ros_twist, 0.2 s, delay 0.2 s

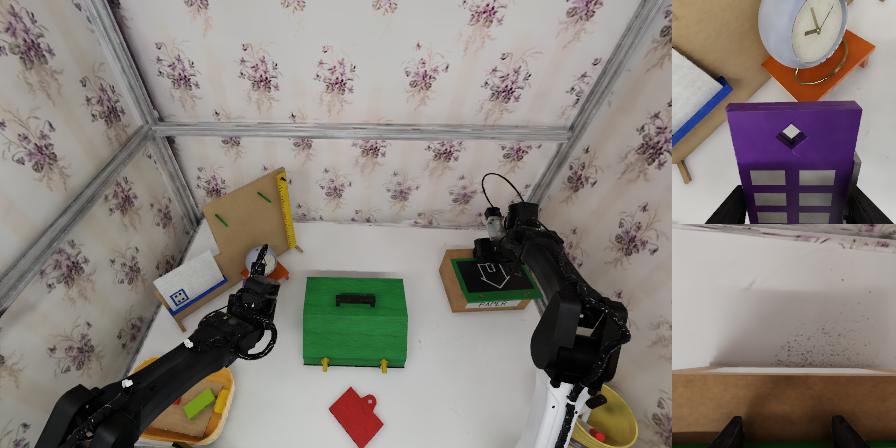R 548 -380 123, 54 4 -84, 10 -100 1, 49. L 354 251 131, 69 26 -67, 10 -96 -28, 59. Camera -55 17 851, 69 4 -72, 5 -100 -1

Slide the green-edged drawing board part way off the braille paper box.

right_twist: {linear: {x: 0.002, y: 0.001, z: 0.001}, angular: {x: 0.00, y: 0.00, z: 0.00}}
right_gripper: {position: 0.050}
left_twist: {linear: {x: -0.021, y: 0.001, z: -0.083}, angular: {x: -0.26, y: 1.07, z: -0.29}}
left_gripper: {position: 0.017}
